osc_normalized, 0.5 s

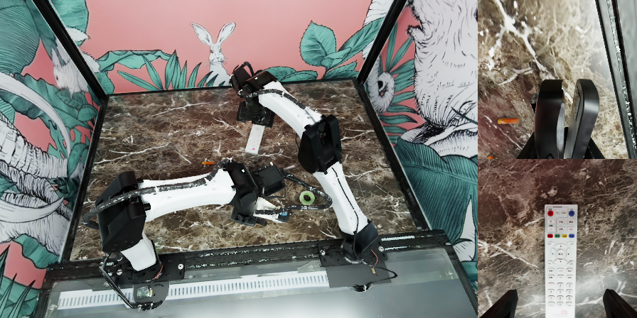R 464 -62 94, 28 -10 -95, -33 -95 0, 79. L 119 -1 93, 8 -9 -99, -93 36 -10, 36. Camera -155 38 853, 52 -3 -85, -8 -100 -2

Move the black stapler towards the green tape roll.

[0.000, 0.000, 0.000, 0.000, 0.000, 0.000, -0.72, 0.110, -0.148, 0.045, -0.344, -0.288, -0.343, 0.33]
